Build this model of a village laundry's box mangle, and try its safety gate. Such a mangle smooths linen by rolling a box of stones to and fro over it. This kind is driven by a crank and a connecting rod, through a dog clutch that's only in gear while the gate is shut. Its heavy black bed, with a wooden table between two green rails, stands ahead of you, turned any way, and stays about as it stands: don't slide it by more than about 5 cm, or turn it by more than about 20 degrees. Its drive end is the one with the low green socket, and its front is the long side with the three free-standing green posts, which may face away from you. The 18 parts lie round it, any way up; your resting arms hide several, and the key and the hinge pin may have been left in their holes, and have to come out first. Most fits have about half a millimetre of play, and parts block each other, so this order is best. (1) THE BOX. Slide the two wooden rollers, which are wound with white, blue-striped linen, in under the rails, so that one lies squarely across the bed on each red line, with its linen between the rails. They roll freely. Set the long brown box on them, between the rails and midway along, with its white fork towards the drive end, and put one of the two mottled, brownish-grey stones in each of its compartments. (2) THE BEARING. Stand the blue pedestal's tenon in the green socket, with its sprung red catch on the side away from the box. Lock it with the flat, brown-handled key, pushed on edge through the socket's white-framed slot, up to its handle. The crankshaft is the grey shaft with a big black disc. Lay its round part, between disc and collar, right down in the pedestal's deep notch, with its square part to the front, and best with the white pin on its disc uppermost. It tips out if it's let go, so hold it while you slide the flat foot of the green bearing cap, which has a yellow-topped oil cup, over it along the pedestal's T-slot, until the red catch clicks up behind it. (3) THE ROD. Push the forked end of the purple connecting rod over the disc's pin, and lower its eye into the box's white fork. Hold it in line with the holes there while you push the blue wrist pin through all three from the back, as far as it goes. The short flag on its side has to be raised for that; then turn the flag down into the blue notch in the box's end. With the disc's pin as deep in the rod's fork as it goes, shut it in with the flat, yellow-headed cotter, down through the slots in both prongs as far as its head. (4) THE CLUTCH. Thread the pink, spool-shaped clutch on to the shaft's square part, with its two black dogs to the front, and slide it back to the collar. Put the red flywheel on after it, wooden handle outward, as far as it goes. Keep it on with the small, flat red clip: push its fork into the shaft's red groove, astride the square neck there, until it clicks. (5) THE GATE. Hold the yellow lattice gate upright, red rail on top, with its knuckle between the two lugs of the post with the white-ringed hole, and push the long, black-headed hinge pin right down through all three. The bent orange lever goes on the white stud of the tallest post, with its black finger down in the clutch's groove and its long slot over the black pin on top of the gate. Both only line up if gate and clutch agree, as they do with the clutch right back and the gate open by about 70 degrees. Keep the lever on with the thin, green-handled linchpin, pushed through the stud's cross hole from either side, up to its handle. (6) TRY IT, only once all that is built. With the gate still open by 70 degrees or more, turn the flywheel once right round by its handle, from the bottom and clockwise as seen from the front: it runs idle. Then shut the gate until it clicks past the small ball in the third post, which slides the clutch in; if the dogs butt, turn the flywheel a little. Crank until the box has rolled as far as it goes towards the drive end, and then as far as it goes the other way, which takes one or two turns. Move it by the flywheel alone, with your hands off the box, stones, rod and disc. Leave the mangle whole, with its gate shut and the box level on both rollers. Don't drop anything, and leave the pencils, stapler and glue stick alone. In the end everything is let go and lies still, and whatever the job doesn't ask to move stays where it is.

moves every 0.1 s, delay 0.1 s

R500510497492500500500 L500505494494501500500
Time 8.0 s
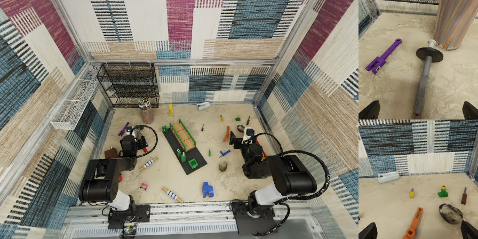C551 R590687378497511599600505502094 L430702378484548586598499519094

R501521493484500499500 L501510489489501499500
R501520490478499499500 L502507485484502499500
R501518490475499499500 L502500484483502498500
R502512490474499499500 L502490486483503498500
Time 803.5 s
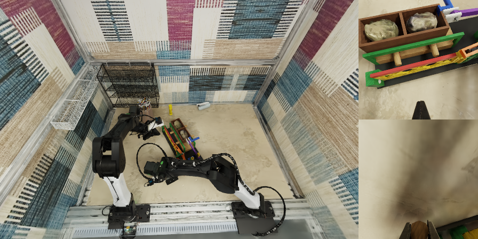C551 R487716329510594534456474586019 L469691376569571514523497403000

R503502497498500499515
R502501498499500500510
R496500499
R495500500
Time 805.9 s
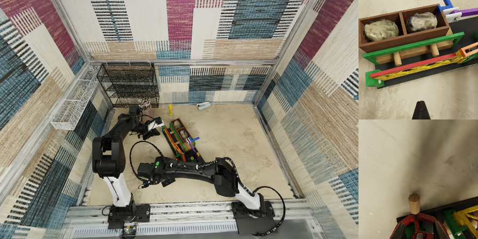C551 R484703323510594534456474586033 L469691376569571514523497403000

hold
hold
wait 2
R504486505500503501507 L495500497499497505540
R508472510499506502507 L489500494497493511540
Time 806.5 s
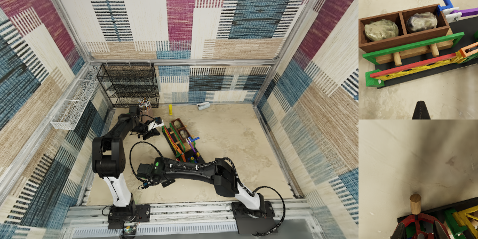C551 R484703323510594534456474586036 L469691376569571514523497403014

R510466512498508502500 L486501493497491514526
R512461517498509504500 L483499492497490515500
R514460522498509506500 L482500490497490516500
R514463519498508506500 L484502490496491514500
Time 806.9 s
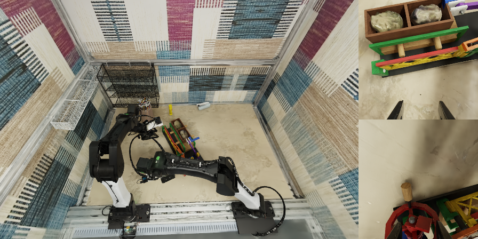C551 R485694327510594533463472589039 L465688374559578520530501405040

R516460520499508509500 L484501489497490514500
R517454521499508511500 L484501489497490515500
R517455519499507511500 L485501489497490514500
R520457521500507511500 L484499490498490514500
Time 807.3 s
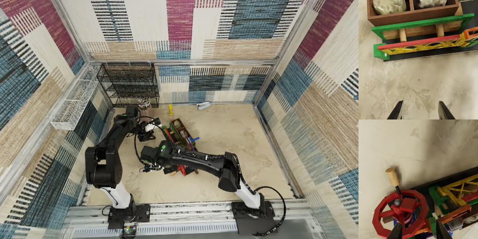C551 R490685335507594533472470591039 L461687371549584523537504407040

R522460523500507511500 L482498490498489514500
R521466520500506510500 L482499490498490513500
R525470522499507510500 L482498490498489513500
R528474523499507510500 L481498489499488514500
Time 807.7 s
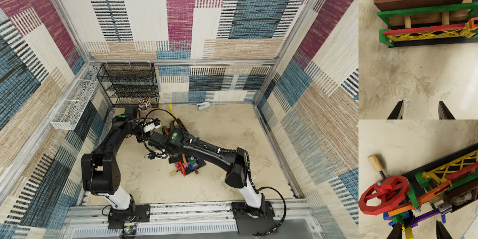C551 R496676342503594533483468593039 L456684368538589527544508411040

R525479520499506510500 L482499490499489513500
R527482522500507511500 L481497490500489513500
R527485523500508511500 L480496491500488513500
R526488522500507511500 L481497491500489512500
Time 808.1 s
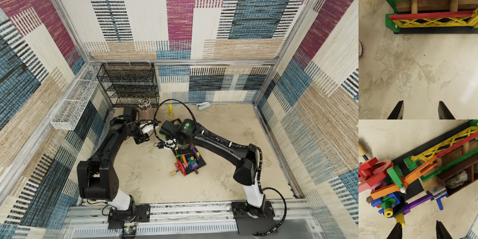C551 R507673350502595532494468595039 L452682365526591531551514415040

R527488522500508511500 L481496490500488513500
R530488521500509510500 L479496489501488513500
R528487518500508510500 L480496490501488512500
R530488518500509510500 L481495490502489511500
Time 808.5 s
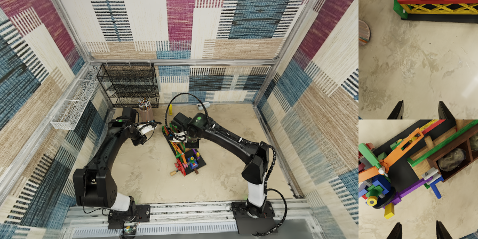C551 R518673357502595530507470595039 L448679361515593534557520420040

R532490517500509511500 L484493491502490510500
R530491515500508510500 L487494491502492509500
R531492514501509510500 L490497495501494507500
R532492514502509511500 L492501497500495505500
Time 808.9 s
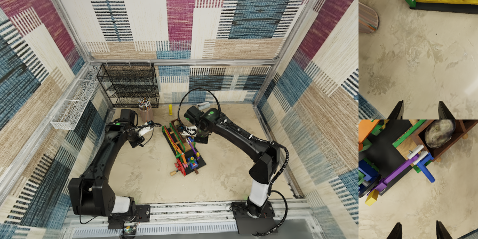C551 R530672362502596528521472594039 L445676359508592538560526424040

R529493512502508510500 L494504500499496504500
R531493512503509510500 L495504500499497504500
R532493512503510511500 L496503501500497504500
R528494508503508510500 L496503501500497504500
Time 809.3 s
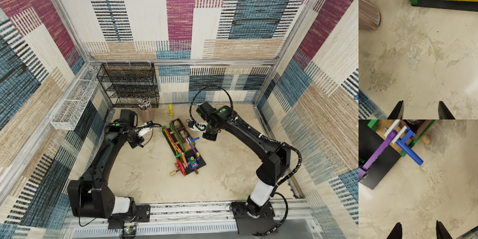C551 R542673365501596527533474591039 L444677358506592538561527425040

R531494508504509510500 L497502501500498503500
R532494508505509511500 L498501502
R527495506505508510500 L499500502
R530495506506509510500
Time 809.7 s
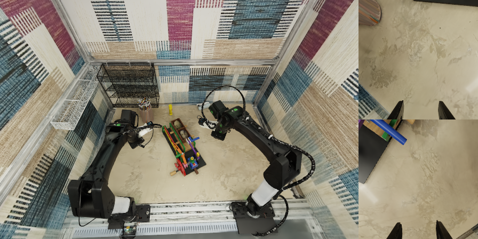C551 R555674367500596527547477585039 L443677358502593538561528426040

R531495505507509511500
R525496503507508510500
R528495503508508510500
R525495503509508509500
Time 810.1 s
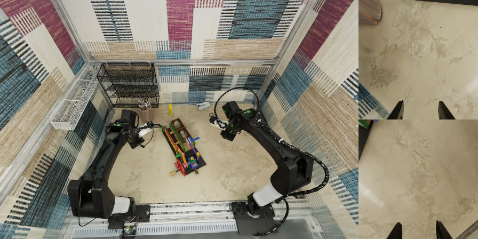C551 R567676367498596529558477578039 L443677358502593538561529426040

R523497501508507509500
R520496500508506507500
R515496500507504507500
R511496499506503506500
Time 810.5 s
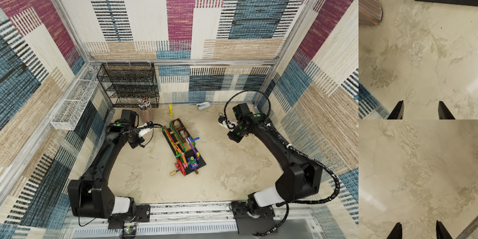C551 R575677365497595532566478572039 L443677358502592538561529427040

R509496500506503505500
R507496500506502504500
R506496500506501504500
R506496500506501504500
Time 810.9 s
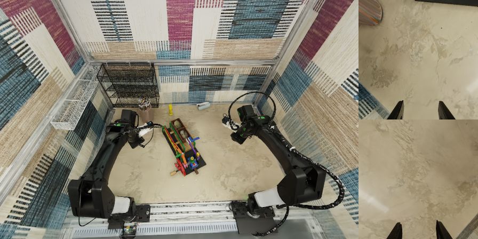C551 R579678364498595532569478569039 L443677358502592538561529426040

R506495501506501504500
R505495501506501504500
R503495501506500504500
R500495502505499504500
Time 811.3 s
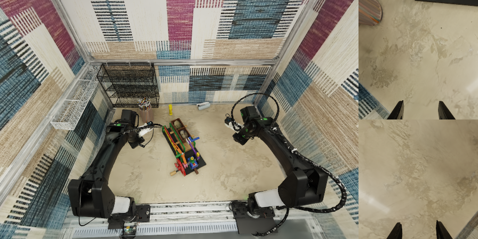C551 R581678363498595533572479566039 L443677358502592538561529426040

R498494502505499503500
R498494503505498503500
R498494503505498503500
R498494503505498503500
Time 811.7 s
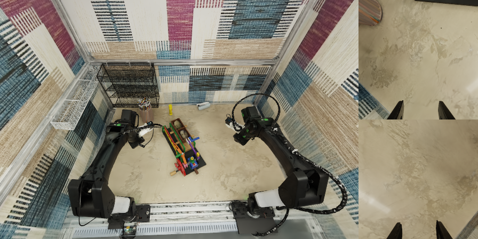C551 R582678363498594533572479566039 L443677358502592538561529426040

R498495503505499503500
R498496502504499502500
R499498502
R499500501
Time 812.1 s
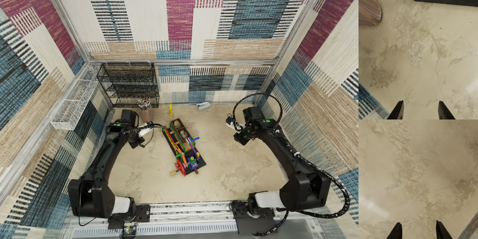C551 R581677364495593537572478566039 L443677358503592538561529426040

hold
hold
hold
hold
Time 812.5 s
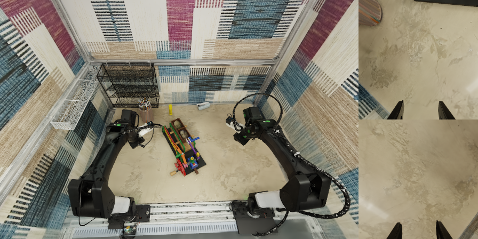C551 R581677364495593537572477566039 L443677358503592538561529426040

hold
hold
hold
hold
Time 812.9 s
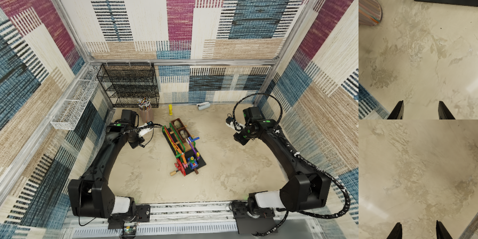C551 R581677364495593537572477566039 L443677358503592538561529426040

hold
hold
hold
hold
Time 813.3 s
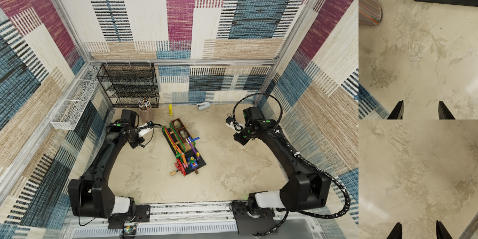C551 R581677364495593537572477566039 L443677358503592538561529426040

hold
hold
hold
hold
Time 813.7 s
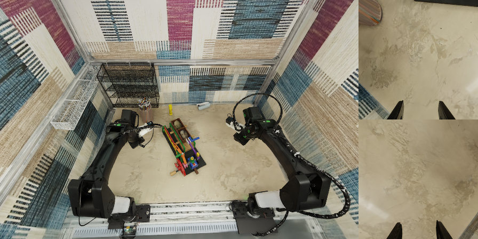C551 R581677364495593537572477566039 L443677358503592538561529426040

done
